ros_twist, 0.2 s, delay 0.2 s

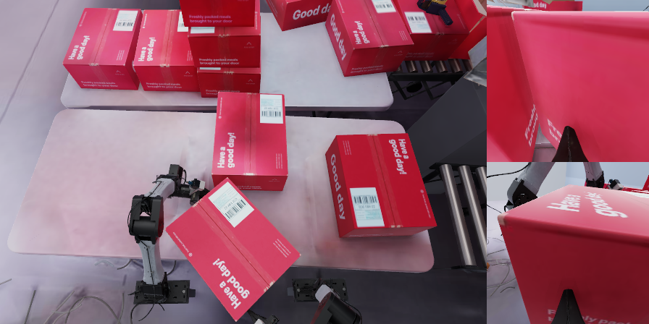R -69 -29 116, 67 72 -14, 74 -67 9, 0. L 372 115 90, -8 -98 -17, -100 9 0, 0. Camera -17 0 1248, 42 -1 -91, -1 -100 1

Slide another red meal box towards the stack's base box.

right_twist: {linear: {x: -0.002, y: 0.021, z: -0.003}, angular: {x: 0.01, y: 0.02, z: -0.05}}
right_gripper: {position: 0.000}
left_twist: {linear: {x: 0.007, y: -0.016, z: 0.000}, angular: {x: 0.00, y: -0.03, z: -0.03}}
left_gripper: {position: 0.000}
